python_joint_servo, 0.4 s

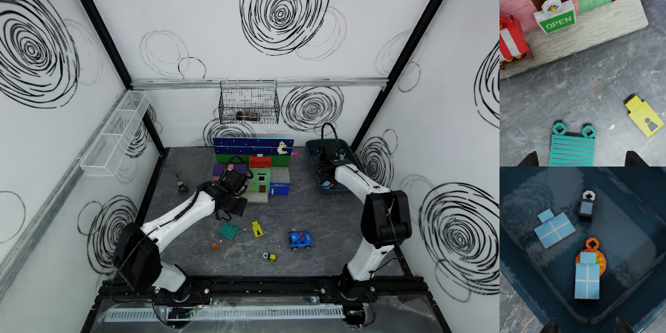R joints 7 103 77 -35 26 37, 442 -321 141, 49 -39 -78, -61 -80 2, 40. L joints -37 84 66 -49 -7 -15, 280 113 152, 38 -15 -91, -37 -93 0, 59. Camera -128 55 890, 64 0 -77, -1 -100 0
right.servo_j([0.114, 1.801, 1.349, -0.603, 0.458, 0.648])
right.gripper.move(0.040)
left.servo_j([-0.650, 1.469, 1.158, -0.860, -0.117, -0.258])
left.gripper.move(0.059)

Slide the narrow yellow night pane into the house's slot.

right.servo_j([0.113, 1.788, 1.387, -0.638, 0.478, 0.669])
left.servo_j([-0.736, 1.943, 1.576, -1.245, 0.121, -0.918])
left.gripper.move(0.060)
